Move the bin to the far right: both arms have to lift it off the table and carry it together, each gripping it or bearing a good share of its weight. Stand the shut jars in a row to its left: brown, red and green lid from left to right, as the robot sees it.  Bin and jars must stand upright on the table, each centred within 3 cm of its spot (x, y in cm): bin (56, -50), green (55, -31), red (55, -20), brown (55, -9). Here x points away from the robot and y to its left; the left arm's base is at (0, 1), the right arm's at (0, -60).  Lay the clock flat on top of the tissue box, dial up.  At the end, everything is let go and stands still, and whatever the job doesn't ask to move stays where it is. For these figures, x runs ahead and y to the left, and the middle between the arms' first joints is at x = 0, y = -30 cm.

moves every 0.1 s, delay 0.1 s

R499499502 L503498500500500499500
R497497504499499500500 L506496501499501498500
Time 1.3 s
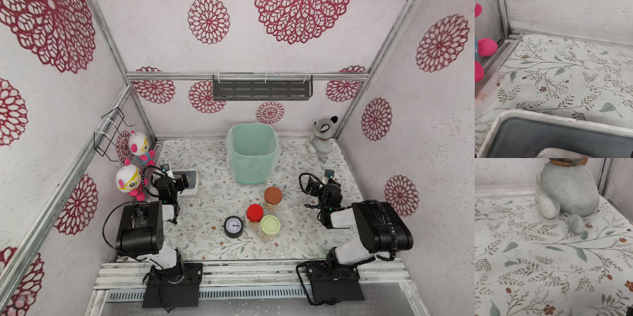C551 R602700381518529594598496482094 L423698384480533592597495523094

R494493509498499501490 L508494501499501497500
R491488514497498501490 L509490502500501497500
R487481518497498501485 L510485504502501496500
R486480519496498502490 L510483505502501496500
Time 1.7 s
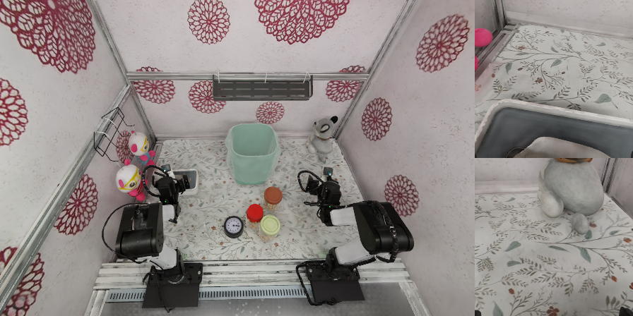C551 R601699383517532593599496484083 L425700383481537591597494522094

R485483519494498502485 L512481506502501495500
R486485518492498502490 L516479507501501494500
R485485517491498502485 L518477507500501493494
R485484517491498502490 L519477506500501492494
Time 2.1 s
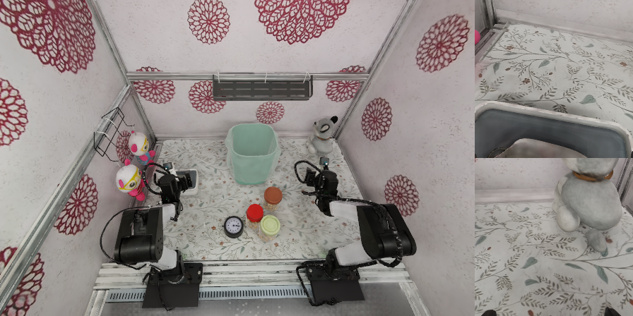C551 R596693390513536593599496488064 L430697384485538591597489520092

R483482516491498503486 L519478504499501492495
R482482515491498503491 L520481503498501491500
R480484514490498503489 L522480504497501491500
R479486512489497502494 L523479504498501490500
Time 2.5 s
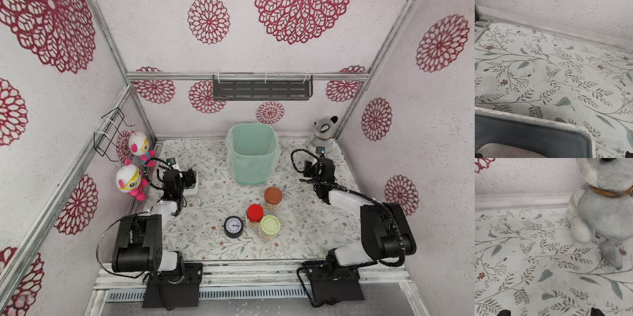C551 R590685397509541591600497491048 L436692385491541591597482517087

R478489511488497502493 L524477504498501490495
R478491509487497502500 L524477503497501489495
R476492506486497502500 L525475504497501488494
R476490505487497502500 L527474504497501488500
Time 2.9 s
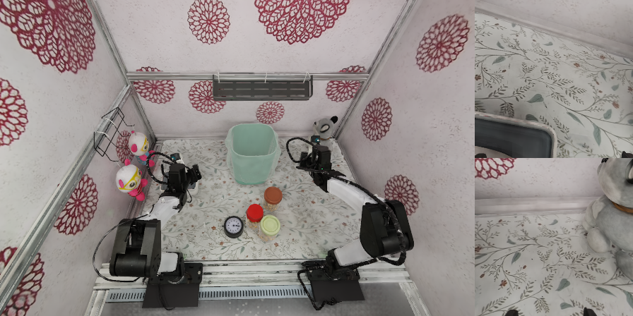C551 R583677402505548588600498495040 L445687387498545589595474515081

R474489502487497503500 L530473503497502487495
R474489500487497503500 L533472503496503486500
R473489498486497503500 L535470503496503485495
R473489496486497502500 L537469503496504484500
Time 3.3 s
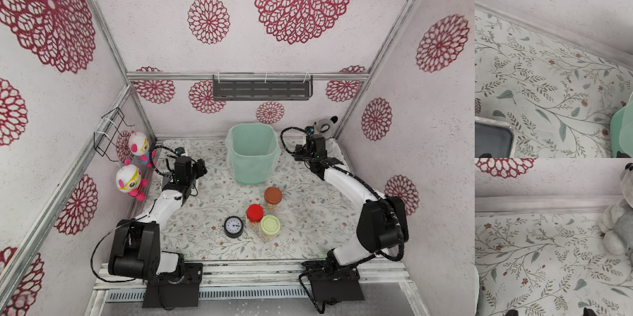C551 R575670405501555583600500499040 L454680389505548588592464514075

R472490493486497502500 L539471502495504484495
R472490490486497502500 L539474502494505484500
R471490487486497502500 L540477503493505484495
R471489485486497502500 L540479503492505484500
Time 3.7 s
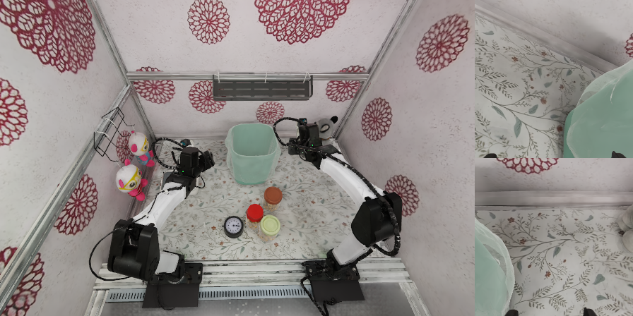C551 R565663405496562578600502504040 L466670390517548586586451511069

R471490482486497502500 L540479502492505484495
R471490481486497501500 L539478502493505484500
R474493481487498501500 L533481501494504487500
R479496483488498501500 L526485501495503489500
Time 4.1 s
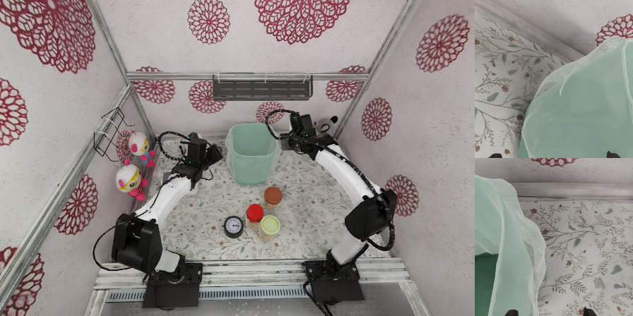C551 R555656402491569572600505509040 L478664392528549582579439510064

R485500484489499500500 L519489501496502492500
R492504488491500500500 L512492501497501494500
R491502490492500500500 L514490501498502494500
R488499490492500500500 L517487502498503494500
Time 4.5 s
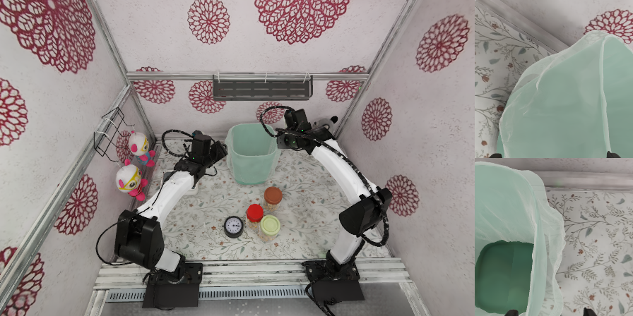C551 R550653398489574567599506510040 L482662392532551580574434512064

R488497492494499500500 L518486502499503494495
R491499492495499500500 L516486502499503495495
R496503493495500500500 L513489501499502495500
R498504496496501500500 L510491501499502496500
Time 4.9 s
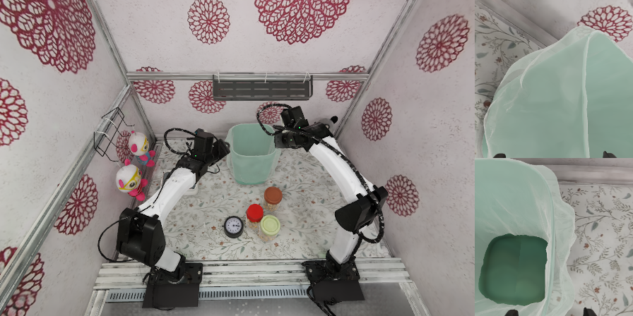C551 R547651397488576564599506512040 L486660393536550579571431511059

R497503498 L508492501500501497500
R497503498 L507493501
R497502498 L506493501
R497501499 L505493502
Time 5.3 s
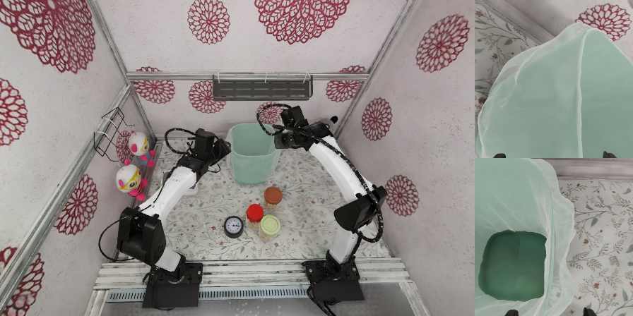C551 R547652396488577563599506511040 L487659393537550578570430512059

R497501499 L504492502
R498501500 L504493502
R499502500 L503496501
hold
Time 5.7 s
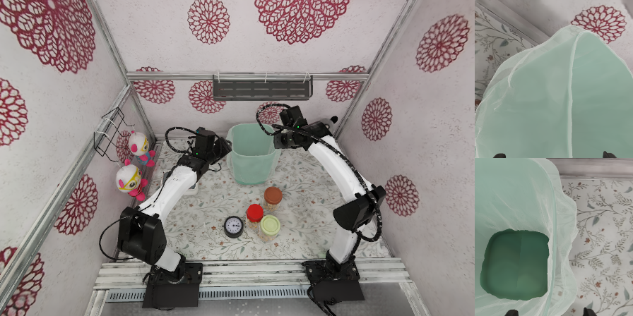C551 R546652396488578562599507511040 L488657393538549578570429511059

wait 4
R499504505 L502503504
R497509509500499500500 L505507508
R496518517 L508513516500499500500
R495522522501498501500 L511513520
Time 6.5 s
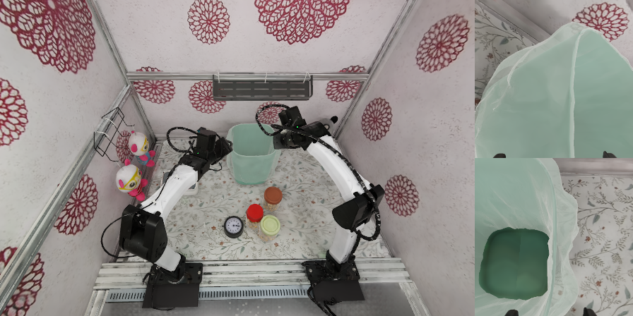C551 R546654397488578561599507510040 L489660394538551577570429512059

R496523522 L510510521
R497521520502498500495 L508504519503498499500
R500517518502499500495 L505499517504498499500
R502513517 L504496515505498499500
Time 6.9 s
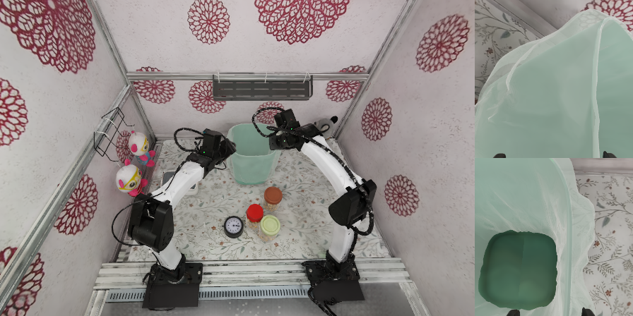C551 R543660401486579560599508512037 L493666399538553575570430514059

R504512515 L503497513504498499500
R504512513 L502498512504498500500
R505510510 L501497510503498500500
R505511509 L500497509503498500495
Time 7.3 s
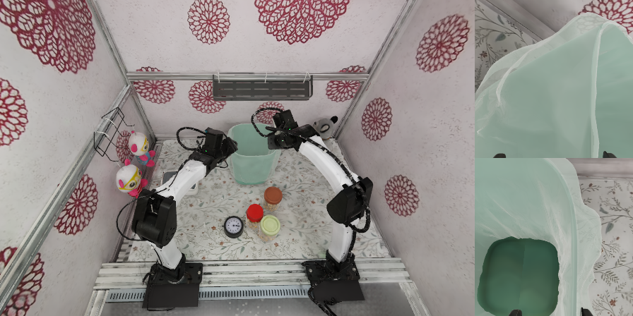C551 R542663404486578561599509512036 L494667402539552576570429513059

R505512509 L500497509503498500495
R505513510 L501498510503498500500
R505512509 L500498508503498500500
R506510507 L499497506503498500500
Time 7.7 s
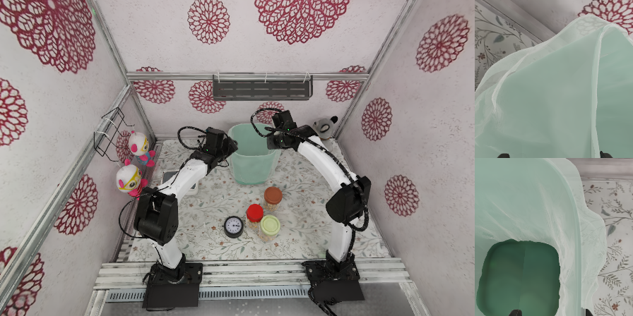C551 R541664406486577562599509512036 L495668404539552576570429513054

R507507505 L499496505503498500500
R507506505500499498494 L498496505503498500494
R507506504500499498494 L498496504503498500494
R507506504500499498488 L498497504503498500488
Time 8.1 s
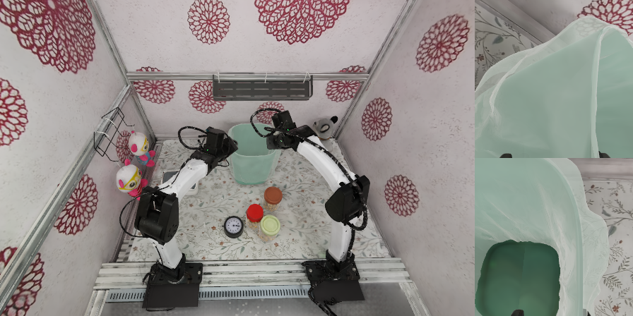C551 R542665406486577562599509512032 L495668404539551577569429512050

R505506503500500499488 L499499503502499500488
R503503502500500499488 L499500501501499500488
R501500501501500500489 L500503500500500500488
R500499501501500500491 L500504499499500501488
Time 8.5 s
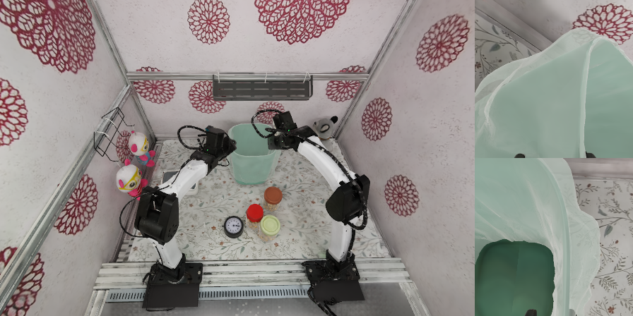C551 R543666407487578561599507512015 L495666405538549579569429511033

R498499500501500500493 L500504498499500501488
R497499499500499500495 L500504498498500500488
R496500497499498500495 L499503499498500500488
R495500496499497501495 L499504499498501499494
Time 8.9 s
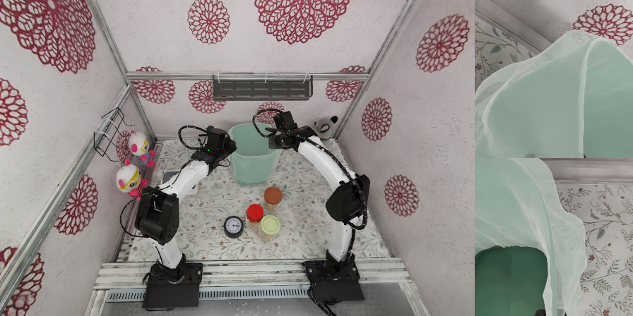C551 R545666409490577563599506509006 L495666405536549579570430511024

R494500496499496501500 L499504499498501499494
R495500496498496501500 L499504499498501499494
R495500496498496501504 L499504499498501499504
R495500497499496501500 L499504499
R495500497499496501500 L499504499
R495500497499496501500 L499504499
R495500497499496501500 L500503499
R496500497499496501500 L500504499
R496500497499497501500 L500503499
R496500497499497501500 L500503498
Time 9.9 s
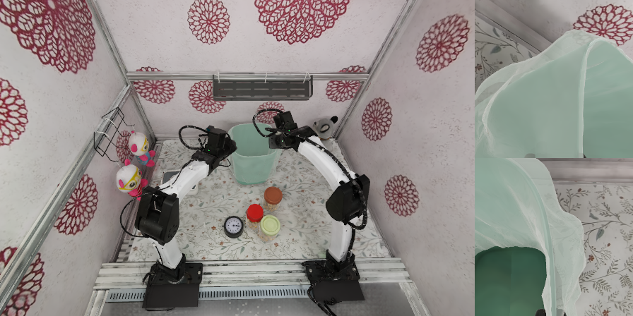C551 R545666409490577563599506509005 L496666405536549579570430511024

R496500497499497501500 L500503499
R496500497499497501500 L500503499
R497500497 L500503499
R497500497 L500503499
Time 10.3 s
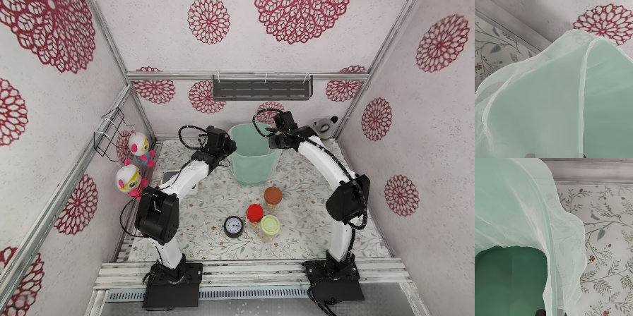C551 R545666409489577563599506510006 L495666405537549579570430511024

R497501497 L500503499
R497500497 L500503498
R498500497 L500503498
R498500497 L500503499
R498501497 L500503499
R498501497 L500503499
R498501497 L500503499
R498501497 L500503499
R497496497499499502500 L501498499
R497492497499499504500 L501493499
R497481497499499504500 L500483498
R497471497499499504500 L500473499
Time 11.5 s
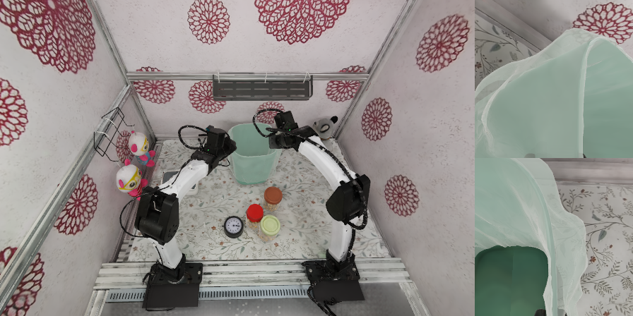C551 R545666409488577563599506511006 L496666405538550578570430511024

R497463498500500504500 L500464501
R496458502502501505500 L499457506505498500500
R508459508504502506500 L510455514508497501500
R521462513504502506500 L523458520510497501500
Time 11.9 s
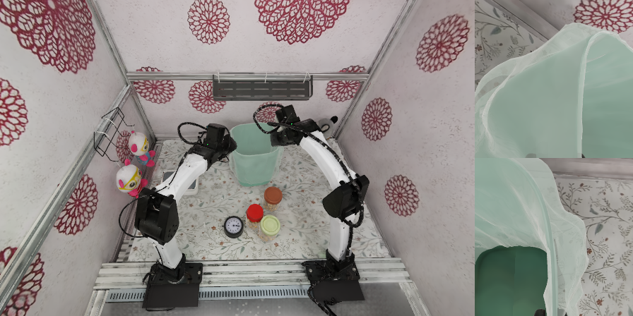C551 R546660407488580559599505513006 L497662402540556572569430516023

R533472516504503506500 L535468524510497501500
R537480517504502505500 L540476525510496501500
R531484516504502506500 L534479523510495502500
R531485517505501506500 L533478524511494502500
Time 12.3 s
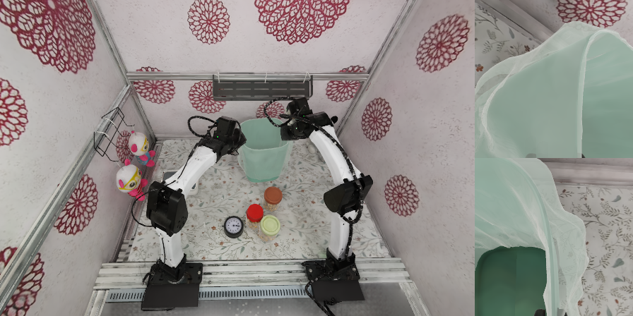C551 R558657411490581558599505511006 L508659406543556570568429515023

R531485519506501506500 L533479524512494503500
R522485517506501506500 L526479522512494503500
R523488518506501506500 L526482523512494503500
R524491519506500506500 L527483524512494503500
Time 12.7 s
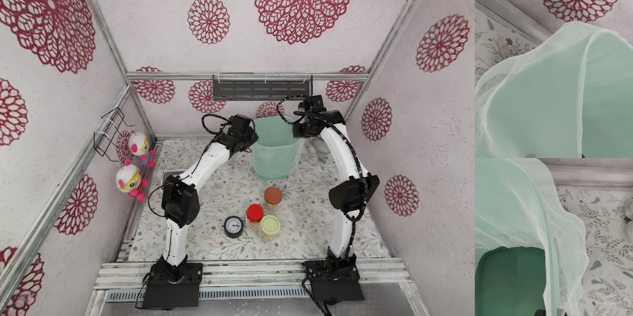C551 R570657414490581558599505510007 L520659410544557570568428515023

R529493521506500506500 L532485526512494503500
R531496521506500506500 L534489526512494503500
R527500519505500506500 L531494524511494503500
R523503519505500506500 L527496523511494503500
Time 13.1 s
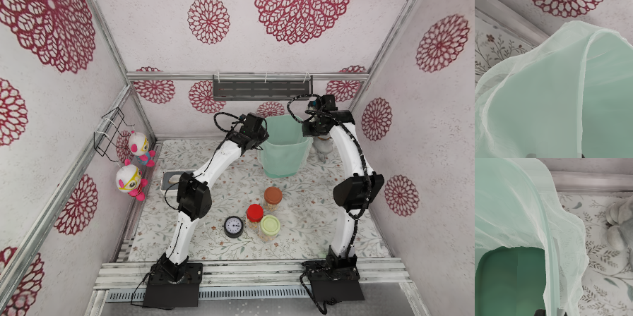C551 R582659418491580559599505509007 L532661414545556570569428513022

R519506517505500506500 L523499521511493503500
R517508517505499506500 L520502520511493503500
R508508513505499506500 L512502517511493503500
R502507510505500505500 L506502515511494502500
